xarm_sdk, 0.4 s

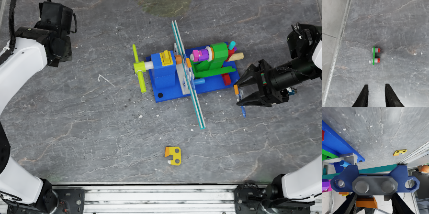R 268 -211 138, -13 73 -67, -99 -5 13, 51. L 411 319 109, 41 44 -80, 26 -90 -36, 26. Camera 3 6 815, 32 -1 -95, -1 -100 1
right.set_servo_cartesian([268.1, -211.3, 137.7, 169.0, 46.8, -95.0])
right.set_gripper_position(456)
left.set_servo_cartesian([411.3, 318.5, 109.1, -155.8, -28.7, 3.7])
left.set_gripper_position(234)

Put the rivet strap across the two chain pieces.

right.set_servo_cartesian([252.2, -165.6, 169.6, 170.9, 60.9, -90.6])
right.set_gripper_position(415)
left.set_servo_cartesian([425.3, 345.1, 71.7, -155.5, -27.9, 2.7])
left.set_gripper_position(228)
